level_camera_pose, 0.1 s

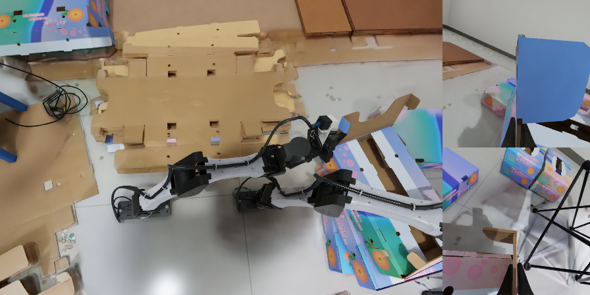R 693 651 23, 83 56 6, 33 -40 -86, 5. L 390 687 314, 90 -12 41, 34 -37 -86, 3. Camera 1017, 3 93 36, 100 -3 0
R673663256583556506533460414005 L598672328590488541534463414003

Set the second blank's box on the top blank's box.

R673662256583555506533460415020 L597671328590488541534463414000
